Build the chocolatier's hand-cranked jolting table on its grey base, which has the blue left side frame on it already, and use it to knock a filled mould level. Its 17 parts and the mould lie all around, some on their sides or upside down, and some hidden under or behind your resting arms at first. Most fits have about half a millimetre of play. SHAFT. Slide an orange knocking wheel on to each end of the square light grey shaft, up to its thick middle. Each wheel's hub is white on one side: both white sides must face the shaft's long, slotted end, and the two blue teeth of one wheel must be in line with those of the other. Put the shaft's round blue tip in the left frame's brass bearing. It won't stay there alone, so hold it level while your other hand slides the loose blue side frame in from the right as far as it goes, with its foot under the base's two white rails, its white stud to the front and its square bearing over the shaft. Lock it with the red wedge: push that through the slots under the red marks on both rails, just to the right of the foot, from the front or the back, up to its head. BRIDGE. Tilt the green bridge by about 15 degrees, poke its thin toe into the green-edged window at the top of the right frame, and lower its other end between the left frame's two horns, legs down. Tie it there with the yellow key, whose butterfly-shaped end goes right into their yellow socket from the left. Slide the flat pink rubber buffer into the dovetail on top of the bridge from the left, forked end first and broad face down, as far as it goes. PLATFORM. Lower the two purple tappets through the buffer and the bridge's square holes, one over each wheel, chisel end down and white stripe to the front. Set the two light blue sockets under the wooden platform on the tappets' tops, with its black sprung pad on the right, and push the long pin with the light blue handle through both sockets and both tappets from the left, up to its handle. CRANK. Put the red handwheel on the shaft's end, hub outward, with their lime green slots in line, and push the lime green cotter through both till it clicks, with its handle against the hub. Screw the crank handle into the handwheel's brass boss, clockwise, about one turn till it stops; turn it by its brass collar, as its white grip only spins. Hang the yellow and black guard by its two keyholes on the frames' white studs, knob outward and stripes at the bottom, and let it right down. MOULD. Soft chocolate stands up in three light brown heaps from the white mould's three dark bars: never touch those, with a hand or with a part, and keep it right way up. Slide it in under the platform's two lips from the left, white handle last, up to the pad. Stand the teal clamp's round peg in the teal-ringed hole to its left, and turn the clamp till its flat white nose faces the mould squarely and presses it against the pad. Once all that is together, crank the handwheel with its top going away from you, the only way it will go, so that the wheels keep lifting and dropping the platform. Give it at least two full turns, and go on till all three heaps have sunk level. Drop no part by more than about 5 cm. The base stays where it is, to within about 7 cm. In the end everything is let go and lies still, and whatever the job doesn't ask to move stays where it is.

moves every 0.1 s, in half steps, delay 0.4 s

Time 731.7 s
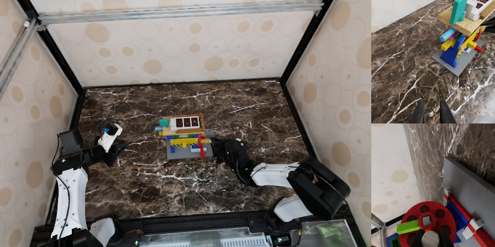C557 R527712363457545579500587450015 L443684344559552562573500431019

R461392541527492522500
R463402538523492520500
R465412536519490517500
R467418536519490515500
R467424536517490515500
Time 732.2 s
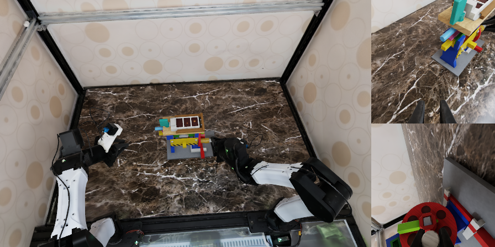C557 R527712364458547578501586448015 L443684344559552562573500431019

R469416544523494516500
R472408554525496518500
R474414556525498516500
R474422556523498516500
R476426558521498514500
